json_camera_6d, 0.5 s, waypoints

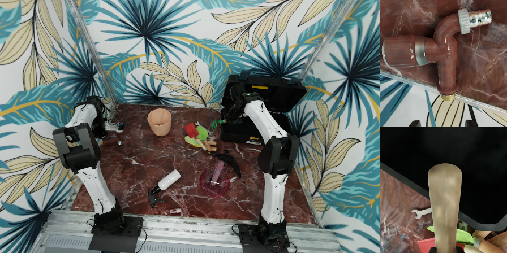R 196 -35 882, -16 29 94, 25 94 -24, 16. L -468 47 883, -22 52 82, 22 85 -48, 38. Camera 817, 3 -63 -77
{"right": {"position": [0.196, -0.035, 0.882], "rotation": [0.953, -0.201, 0.225, 0.254, 0.936, -0.242], "gripper": 0.016}, "left": {"position": [-0.468, 0.047, 0.883], "rotation": [0.950, -0.077, 0.303, 0.222, 0.849, -0.479], "gripper": 0.038}}

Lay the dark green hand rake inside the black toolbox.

{"right": {"position": [0.275, -0.062, 0.913], "rotation": [0.977, -0.059, 0.205, 0.104, 0.970, -0.218], "gripper": 0.000}, "left": {"position": [-0.468, 0.047, 0.883], "rotation": [0.950, -0.077, 0.304, 0.222, 0.849, -0.480], "gripper": 0.038}}
